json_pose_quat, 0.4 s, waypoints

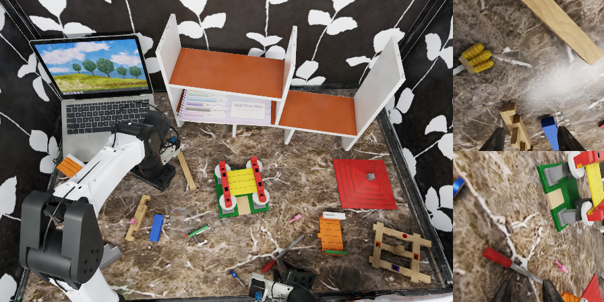R 101 -97 78, 70 26 -67, 71 -28 64, 31. L 335 218 87, 0 2 -100, -50 -87 -2, 51. Camera 22 40 818, 49 -2 -87, -3 -100 1
{"right": {"position": [0.101, -0.097, 0.078], "rotation": [0.134, 0.701, 0.584, 0.387], "gripper": 0.031}, "left": {"position": [0.335, 0.218, 0.087], "rotation": [0.011, -0.967, 0.256, 0.004], "gripper": 0.051}}

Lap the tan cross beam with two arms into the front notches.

{"right": {"rotation": [0.134, 0.702, 0.583, 0.387]}, "left": {"position": [0.326, 0.270, 0.058], "rotation": [0.000, -0.991, 0.133, -0.010], "gripper": 0.050}}
